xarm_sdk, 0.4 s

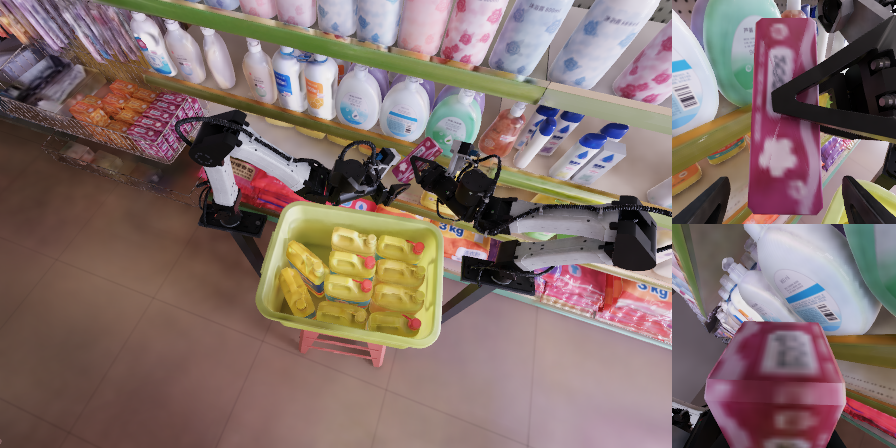R 163 -110 405, 71 70 -8, 44 -53 -72, 41. L 131 -65 373, 62 -76 -18, -78 -63 1, 79. Camera -407 -17 1077, 45 10 -89, 22 -98 0
right.set_servo_cartesian([163.4, -109.6, 404.8, -96.1, -43.4, -41.4])
right.set_gripper_position(374)
left.set_servo_cartesian([130.9, -65.4, 373.1, 175.6, -79.5, -46.6])
left.set_gripper_position(715)

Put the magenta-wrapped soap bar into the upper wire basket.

right.set_servo_cartesian([163.3, -109.5, 404.5, -96.1, -43.4, -41.4])
right.set_gripper_position(0)
left.set_servo_cartesian([139.0, -79.2, 375.9, 170.5, -80.9, -42.5])
left.set_gripper_position(687)
